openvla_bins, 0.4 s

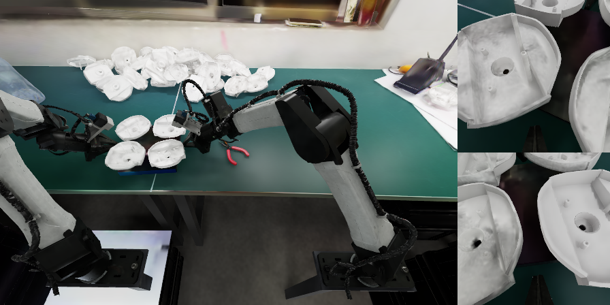R -148 -29 712, -81 32 49, 7 -78 63, 0. L -380 -24 701, 68 6 73, 48 71 -51, 0. Camera 563, 0 -62 -79

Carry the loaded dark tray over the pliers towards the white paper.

128 128 128 128 128 128 0 128 129 129 129 129 128 0
